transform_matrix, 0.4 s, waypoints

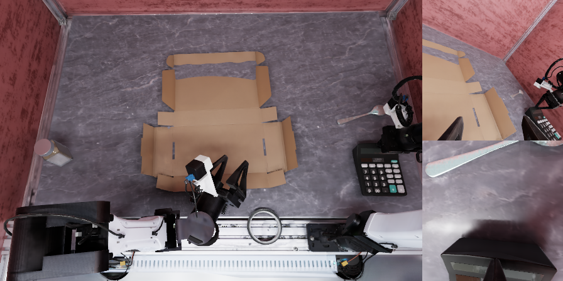R 245 -425 53, 14 11 -98, 0 -99 -11, 0. L 168 -5 158, 87 -49 -6, -37 -73 58, 60. Camera 19 38 786, 31 1 -95, 0 -100 -2
right matrix: 0.991 -0.001 0.137 0.245 -0.016 -0.994 0.111 -0.425 0.136 -0.112 -0.984 0.053; gripper: 0.000
left matrix: 0.327 -0.373 0.868 0.168 0.479 -0.727 -0.492 -0.005 0.815 0.577 -0.059 0.158; gripper: 0.060

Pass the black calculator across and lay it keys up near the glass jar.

right matrix: 0.998 -0.027 -0.055 0.246 -0.020 -0.992 0.123 -0.422 -0.058 -0.122 -0.991 0.041
left matrix: 0.326 -0.373 0.869 0.168 0.480 -0.726 -0.492 -0.005 0.814 0.578 -0.058 0.158
